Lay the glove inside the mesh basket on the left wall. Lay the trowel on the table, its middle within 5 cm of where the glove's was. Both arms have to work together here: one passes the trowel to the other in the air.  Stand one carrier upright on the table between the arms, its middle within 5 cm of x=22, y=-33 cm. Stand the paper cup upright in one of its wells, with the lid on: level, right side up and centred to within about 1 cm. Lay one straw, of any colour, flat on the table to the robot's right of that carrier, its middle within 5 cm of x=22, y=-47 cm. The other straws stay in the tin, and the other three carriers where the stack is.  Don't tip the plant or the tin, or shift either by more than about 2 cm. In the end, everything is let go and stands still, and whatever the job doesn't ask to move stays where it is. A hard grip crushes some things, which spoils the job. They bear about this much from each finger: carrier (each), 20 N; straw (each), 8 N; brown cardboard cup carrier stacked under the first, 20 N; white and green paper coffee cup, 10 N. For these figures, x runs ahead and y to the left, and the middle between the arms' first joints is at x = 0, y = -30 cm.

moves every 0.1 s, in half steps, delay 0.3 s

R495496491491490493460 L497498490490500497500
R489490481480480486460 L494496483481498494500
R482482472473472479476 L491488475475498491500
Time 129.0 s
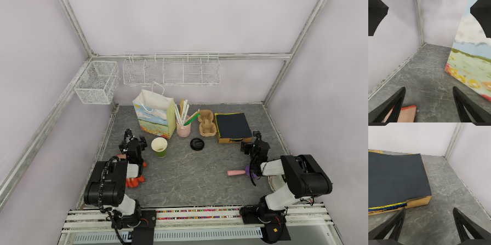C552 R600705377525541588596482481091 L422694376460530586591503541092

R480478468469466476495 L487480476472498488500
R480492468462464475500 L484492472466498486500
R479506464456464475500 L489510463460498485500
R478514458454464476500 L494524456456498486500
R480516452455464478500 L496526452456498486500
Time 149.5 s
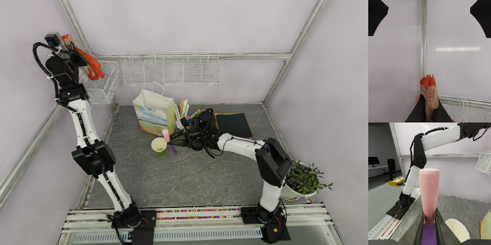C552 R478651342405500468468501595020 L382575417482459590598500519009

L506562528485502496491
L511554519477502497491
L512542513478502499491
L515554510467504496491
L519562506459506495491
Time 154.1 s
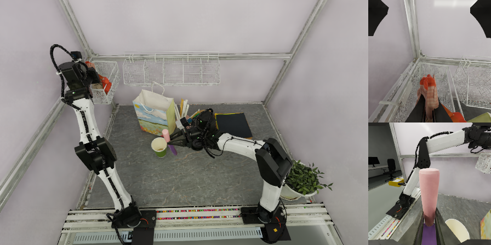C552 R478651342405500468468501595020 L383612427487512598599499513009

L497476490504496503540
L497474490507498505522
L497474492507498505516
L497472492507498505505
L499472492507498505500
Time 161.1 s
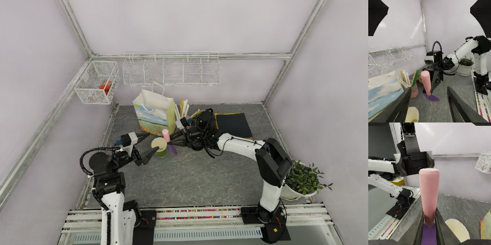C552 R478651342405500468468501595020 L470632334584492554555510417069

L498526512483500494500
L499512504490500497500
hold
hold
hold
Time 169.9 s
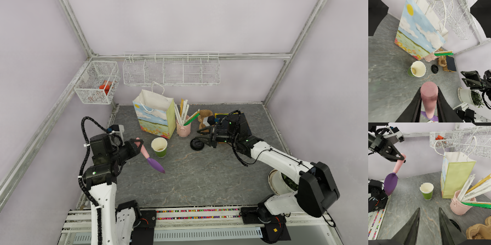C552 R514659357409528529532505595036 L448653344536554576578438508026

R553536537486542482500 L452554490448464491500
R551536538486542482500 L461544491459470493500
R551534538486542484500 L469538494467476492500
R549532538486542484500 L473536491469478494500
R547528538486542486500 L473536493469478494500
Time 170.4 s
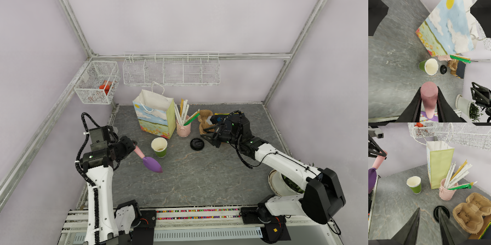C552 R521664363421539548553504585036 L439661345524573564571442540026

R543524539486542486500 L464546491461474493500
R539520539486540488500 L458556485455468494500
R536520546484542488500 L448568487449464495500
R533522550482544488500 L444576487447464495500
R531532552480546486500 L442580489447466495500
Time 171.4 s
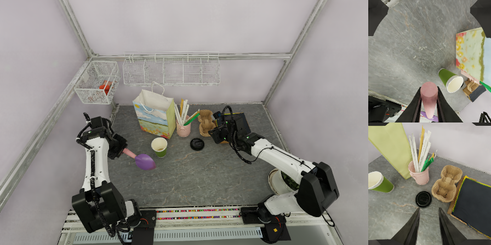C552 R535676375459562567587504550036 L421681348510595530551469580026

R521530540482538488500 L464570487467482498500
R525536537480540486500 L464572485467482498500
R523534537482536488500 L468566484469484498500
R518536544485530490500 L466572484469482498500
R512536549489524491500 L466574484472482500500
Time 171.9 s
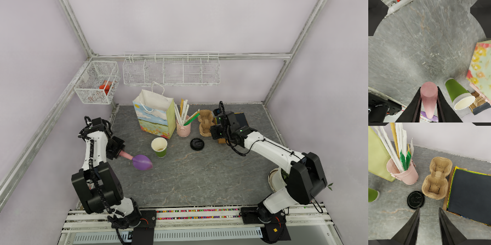C552 R538680382477571566595502530036 L414692349508598516543482588026

R508534559491522493500 L466580486471482498500
R507530552493518493500 L471572482471484498500
R508524547495512495500 L484564482479488497500
R508520545497508496500 L494554483486492498500
R506518546500506498500 L499550480490494497500
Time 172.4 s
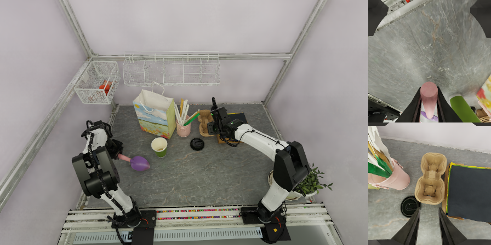C552 R537686390488576563598500518036 L407706351506600505536493593026

R503520542 L507554473487494496500
R500518534 L511554464483494492500
R500514534 L513548460481494490500
R500510534 L516544456481494490500
R501510536 L520542449479494491500
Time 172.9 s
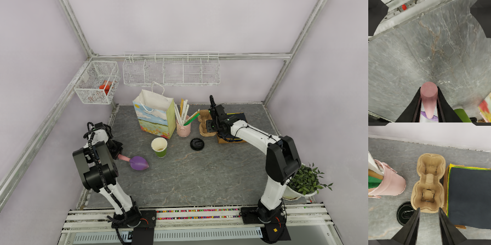C552 R538689395491578562599499516036 L404712354504600507536492593026

R501512536 L521542447476494489500
R500512530 L521536445476494489500
R501510524500502500500 L523532443474494487500
R501506522 L523528445476494489500
R501506520 L521526445476494489500
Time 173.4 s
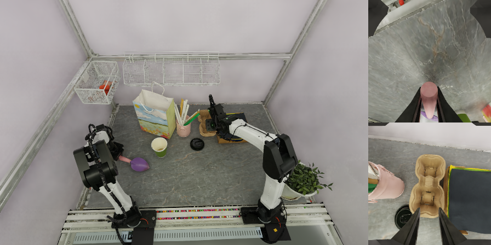C552 R538690397491577563599499515036 L404715354504600507535492593026

R501508520 L521526445476494489500
R502510518 L521526447476494489500
R502510514 L521526447476494489500
R501506508 L521526447476494489500
R499500504 L520522451478494489500
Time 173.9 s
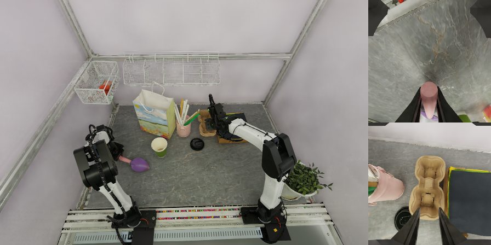C552 R538690399491577563599499514036 L404715354504600506535493593026

R496496503 L513512462483496492500
L509504477489498495500
L505500489
hold
hold
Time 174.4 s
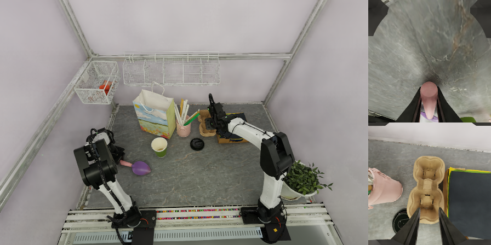C552 R538691400492577563599499514036 L407719347509600497533500594026

hold
hold
R493516523492504499500 L500494502502500500519
R486532548484510498500 L498488502502500500519
R489534542484510498500 L498488502502500500512
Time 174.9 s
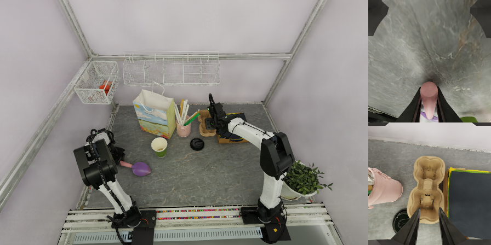C552 R538691400492577563599499514036 L407718347509599496533501595026

R501546522479512497500 L501458504504504501500
R509548507475512495500 L501428508508506503500
R503542520477512497500 L502400512513508504500
R506534511481510496500 L498410516515508506500
R512538500483508496500 L510424513523520505540
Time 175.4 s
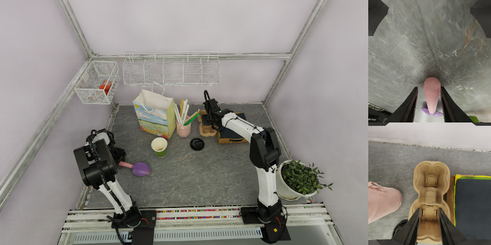C552 R534696410494581558599499511036 L408717345511599493532503595044

R511536494488504498500 L525444507529530504540
R508532503492504499500 L534454510537540505528
R507532505494504499500 L537460517545546504508
R505530509 L532466532549548506500
R503528510 L531468540551550505500
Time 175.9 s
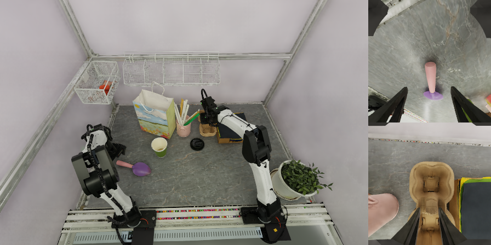C552 R534701414497584554600499508036 L409705344507600502540496591087

R505518505 L532468542553550507500
R504512501 L534464544556550509500
R506506497 L537462539556552509500
R504506497 L539458539558552509500
R505506495 L539458537558554509500
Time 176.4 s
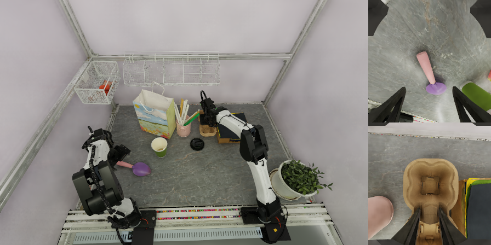C552 R534705416497585553600499507036 L415703343509598520561479577090

R505508493 L541458537560554508500
R505508493 L541456537560554510500
R505508493 L543454537562554512500
R505508493 L541454535562552514500
R505508493 L539452535562552514500
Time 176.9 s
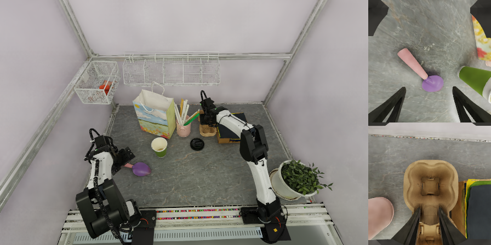C552 R534705416497584554600499507036 L423700343515591539578465551090

R505506495 L539452535565552516500
R503504496 L539450535565552516500
R503504496 L539450533567550517500
R503504496 L539448533567550519500
R503504496496500499492 L538448531567548521500
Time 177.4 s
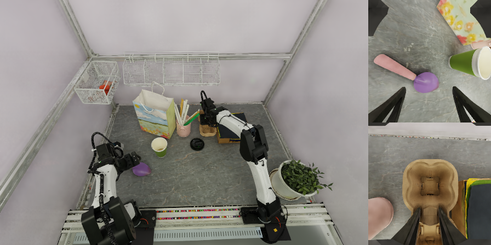C552 R534705416497585553600499506036 L432699342524580555589459520090

R503504496496500499492 L538448531568548523500
R501504494 L538448529570548525500
R501504494 L540448529570548527500
R501504494 L544448529572548529500
R501504494 L546446526573546531500
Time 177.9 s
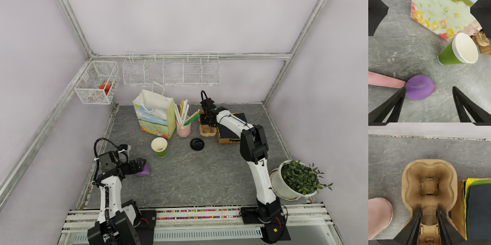C552 R534705416497585553600499506031 L438698342533566567593464490090

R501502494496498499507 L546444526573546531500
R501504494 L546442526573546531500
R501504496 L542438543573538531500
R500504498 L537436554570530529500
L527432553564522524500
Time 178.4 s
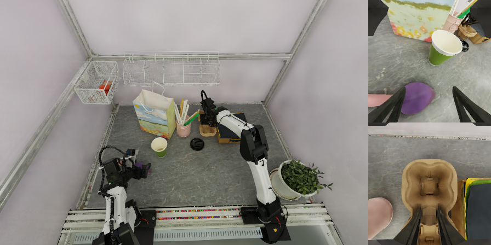C552 R534705416498585553600499506031 L445699342541552575591482463090

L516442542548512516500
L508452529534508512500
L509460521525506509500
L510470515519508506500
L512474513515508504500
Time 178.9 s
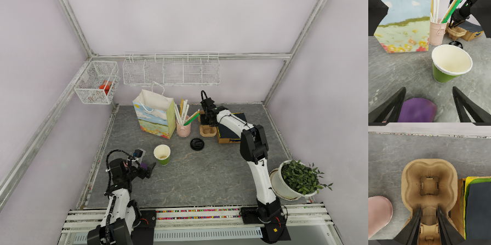C552 R535705415498586552600499506031 L451698346546542578587496451090

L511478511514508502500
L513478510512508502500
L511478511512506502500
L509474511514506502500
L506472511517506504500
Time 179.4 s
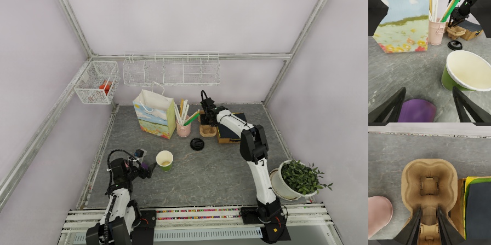C552 R535705415498586552600499506031 L452700345547544577586495450090

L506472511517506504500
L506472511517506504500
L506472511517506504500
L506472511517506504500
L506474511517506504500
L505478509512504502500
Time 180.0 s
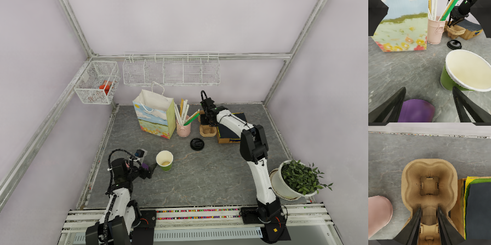C552 R535706415498586552600499506031 L452700345548544576586494450090

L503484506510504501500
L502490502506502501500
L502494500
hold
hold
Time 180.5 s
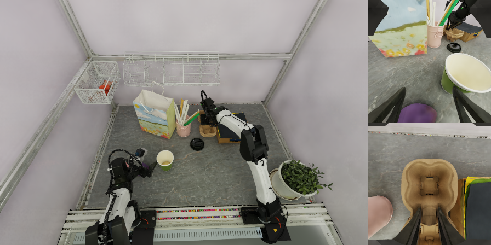C552 R535706415498586552600499506031 L453697347548539578585499448090

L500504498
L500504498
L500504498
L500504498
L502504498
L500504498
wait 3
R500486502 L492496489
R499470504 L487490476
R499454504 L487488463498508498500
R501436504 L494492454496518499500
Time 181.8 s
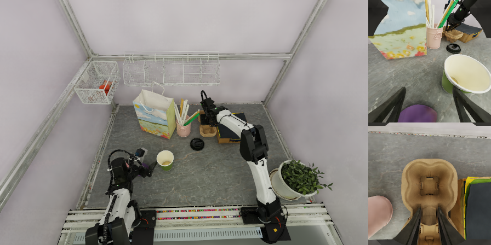C552 R535705415498586552600499507031 L453696347549539578585500447090

R508410497502502502500 L512500454496530497500
R515384494502502502500 L529498456500538498500
R519386491 L534496463502536498500
R522384481 L536498463502538498500
R524392469504504501500 L534494463506540499500
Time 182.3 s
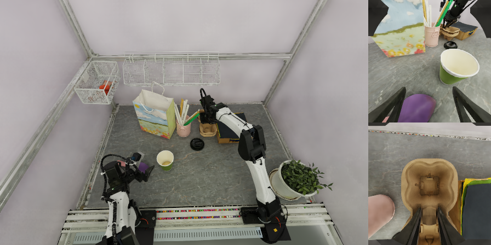C552 R534700415498587549600497508031 L451696340554539574581501441090

R518406471504504501500 L525492473506532497500
R508400471517506508500 L526494482506528499500
R500392468528506512500 L527498492506528499500
R503396449528508512500 L525494509504518497500
R501394443530508512500 L519492522501508494500
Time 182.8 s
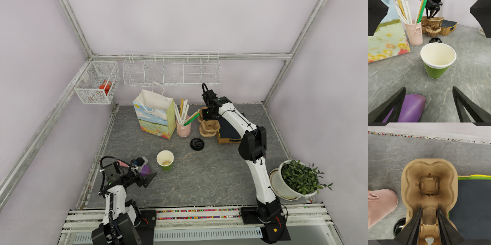C552 R537694412501590544600495508031 L457698333568540562567500426090

R496402438528508512500 L516492528
R499416432526508511500 L514496528501496496500
R503426429523510509500 L516504526497494496500
R503426449523510509500 L507506523496492499500
R497430450525512509500 L505508526496490499500
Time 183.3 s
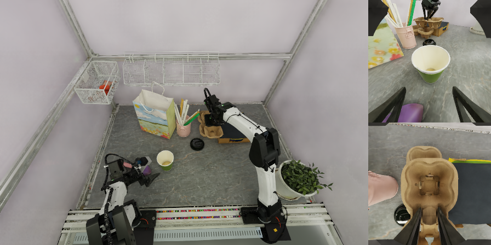C552 R539692397500590544600496508031 L462698335574538556560503420090

R495436444526512511500 L507512525496490499500
R495444428523512509500 L513514523496492501500
R495440444523512509500 L507510523498492500500
R487442449524514511500 L506506528500492502500
R485452447524514511500 L508508527500492500500
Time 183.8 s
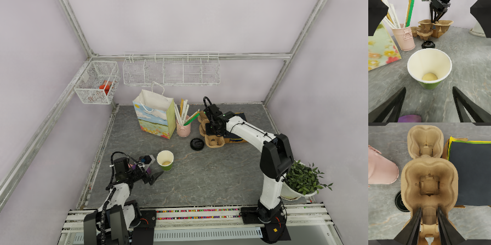C552 R539693381501590544600495507031 L466700337575537555559501419090

R481462434521514509500 L512510527500492500500
R485458447521514509500 L507508523500490500500
R482458454522514511500 L506504528502490502500
R482462452522516511500 L508504531502490502500
R478472440522514511500 L512508533502492502500
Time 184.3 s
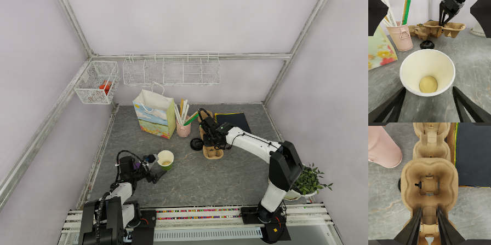C552 R534695366502589545600495507031 L469702340575538555559500419090

R482466452520514512500 L508506529502490500500
R484470454520514514500 L508504527502490500500
R484472454520516514500 L510504527502492500500
R482480442520514512500 L514508526500494500500
R485472460520512512500 L507506523502492502500
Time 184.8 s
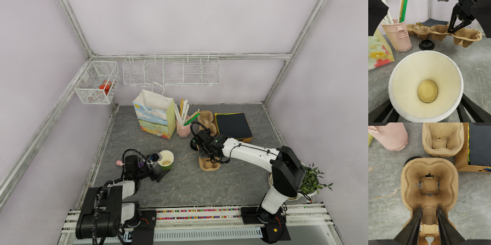C552 R529699354502589546600495506031 L473704342575538555559500419090

R487474463520514514500 L501498520502492502500
R487478461520516514500 L494494517502492502500
R486486451518514514500 L493500511
R484482454516512514500 L495500511
R486486470516512514500 L495500511
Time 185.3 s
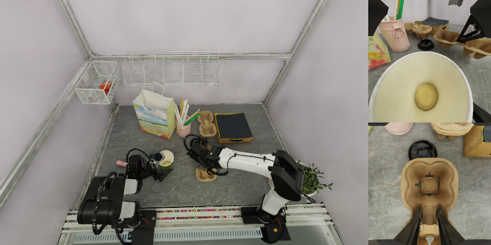C552 R525704342503588547600494504031 L476706343575539554559499419090

R488486483516512514500 L495500511
R488492487516510512500 L495500511
R491494491515508510500 L495500509
R496496499515506506500 L495500509
R501496506513506506500 L497500504
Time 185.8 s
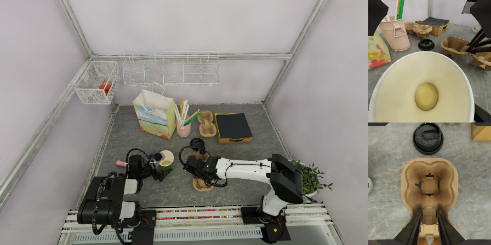C552 R520707333500588548600498504031 L475706344574539554559499419090

R503494510513504504500
R503490510513504504500
R509494507510504503500
R513500504508504499500
R516504502508504497500
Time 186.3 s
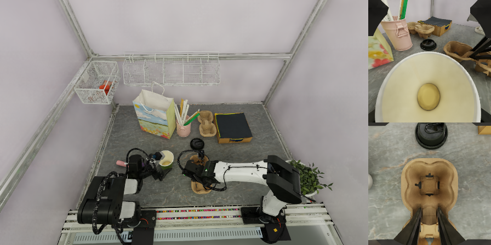C552 R519710332499587550600499504031 L475706345573539556561499421090

R516504502508504497500
R516502502506504499500
R516502500506504497500
R516502500504504497500
R516504500504504497500
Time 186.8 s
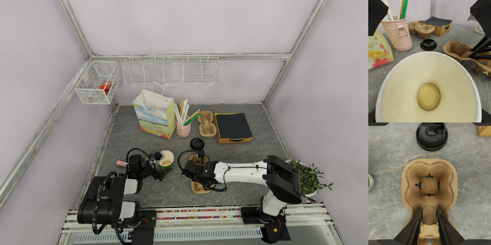C552 R519710332499586551600499504031 L475706345573539556561499421090

R518502500504504497500
R516502500504504497500
R516502500504504497500
R516502500504504497525 L500500500500502500485
R516502500504504497525 L500500500500502500485
R516502498504504499514 L502500500500502500492
R513510494500502500508
R513510494498502500507
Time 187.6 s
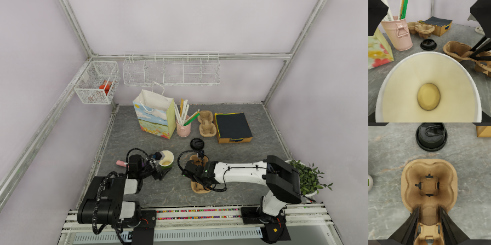C552 R519709332499585553600498504047 L475706345573539556561499421077

R513510494498502498507
R513510494498502498507
R513510494498504498507
R509490495498504498507
R505468495498502498507
R507438495498502498507 L502486500
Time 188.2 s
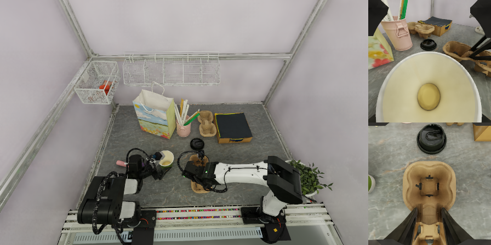C552 R519709332499584554600498504047 L475706345573539556561500421077

R508414497498504500506 L504472497
R508402499 L504462497
R512402517501502506500 L513444488
R522412531503500508500 L521436479
R529422539503500508500 L523436475494496499500
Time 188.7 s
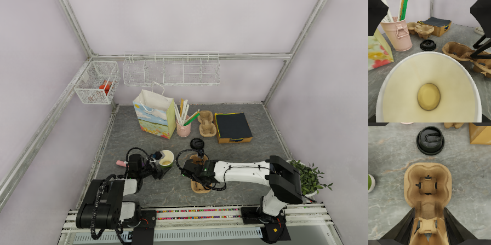C552 R519704332503586552600494504055 L475703345573538556560500420077

R528430547505496507527 L513454458484488500500
R523432553505492509527 L502478441476480503500
R519432566506490511514 L495496434472472506500
R512432577508490513500 L492504441473466508500
R495438583510492517500 L496504468480458505500
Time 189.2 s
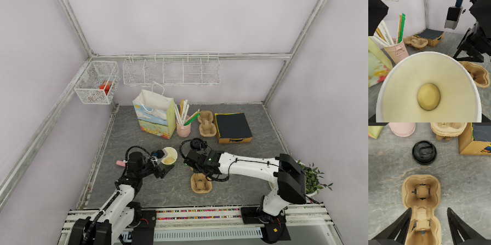C552 R525697339505587549600492504081 L481688338576535554557503418077

R483446583512494517500 L501492494490452501500
R470464579512494515500 L519482508497458496500
R461482574510496513500 L532466516507462491500
R459490570509498511500 L545452518512468486500
R463480557510500513500 L534442528516470482500
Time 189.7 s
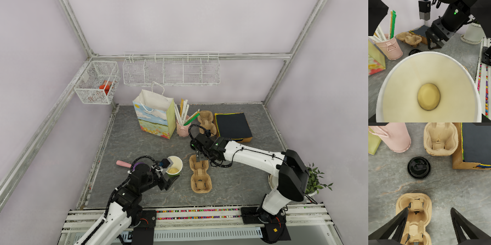C552 R528694354502587550600494505082 L488687325571542556562499422077

R459476560512500513500 L540438529517472478500
R458476562512500513500 L552438526515474476500
R454484568512500513500 L572442513513482478500
R463482557511500511500 L559444517511482476500
R475472538509500511500 L557442521511480474500
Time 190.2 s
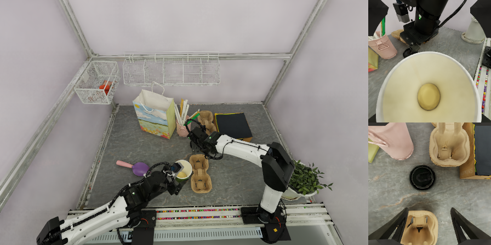C552 R523700364503587549600494505082 L499688321569544558564501423077

R481460525511502511500 L565442518511482474500
R484452518512502513500 L582448509509486477500
R486456518511502511500 L566450510507486479500
R488456516509502511500 L548454514507486479500
R488456516509502511500 L534460516506486483500
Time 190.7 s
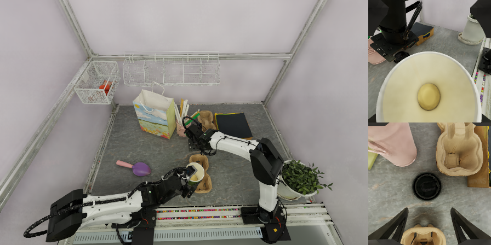C552 R520703369503587548600494506082 L514690318569545557562503422077

R488456516509502511500 L522470513504488487500
R488458516509502511500 L512474513505490489500
R490460513509502509500 L504470516504490487500
R493468509507502507500 L502470516504488487500
R497474506507502505500 L502484516504488487500
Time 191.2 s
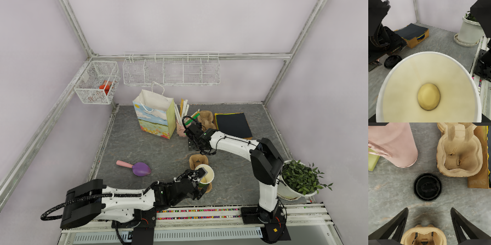C552 R519702370502587549600495506082 L521690317569545556562503421077

R499478504505502505500 L502500516504488487500
R500480502504502503500 L500516516504488487500
R500484502 L496526515504488487500
R500492502 L494516515504488487500
L496504515506488483500
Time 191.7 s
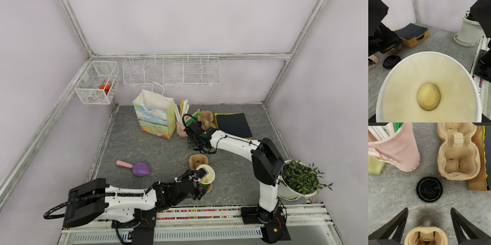C552 R518699371500586551600497505082 L522692317569545556562503421077

L498494516508488481500
L498498516506488481500
L498500516506488481500
L498496516506488481500
L496494515506488481500
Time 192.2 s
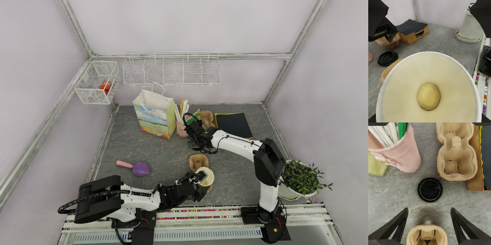C552 R518698371499586552600498505082 L522699317570544556562503421077

L494488515506488483500
L490492513505490489500
L485498512501490496500
L483502510502490498500
L483502510502490498500
